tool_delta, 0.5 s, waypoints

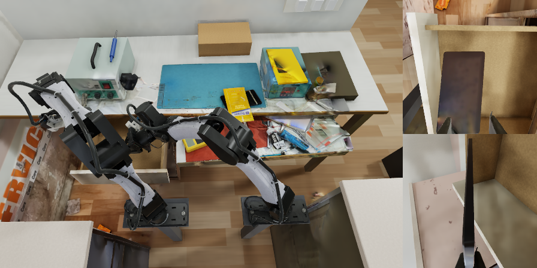R -303 794 371, -85 41 -33, 44 90 1, 7. L -405 721 401, -6 100 -1, -3 1 100, 33. Camera 871, -2 87 48, 100 2 0

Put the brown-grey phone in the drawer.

R494506513499496499493 L500501500499499501499
